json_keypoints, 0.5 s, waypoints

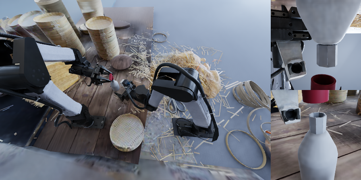R 222 144 50, 47 88 -12, 88 -47 0, 91. L 236 192 150, 0 -94 -34, 100 1 -1, 50. Camera -75 3 564, 49 6 -87, 7 -100 -3
{"right": {"points": [166.1, 39.0, 64.8, 173.2, 170.3, 50.2, 271.3, 117.8, 50.0]}, "left": {"points": [235.2, 304.8, 191.0, 270.6, 192.3, 149.5, 200.9, 191.8, 150.0]}}

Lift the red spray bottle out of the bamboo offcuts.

{"right": {"points": [166.0, 39.0, 64.7, 173.0, 170.4, 50.1, 271.5, 117.6, 49.9]}, "left": {"points": [237.8, 307.0, 178.3, 271.0, 194.6, 136.7, 205.6, 194.3, 136.7]}}
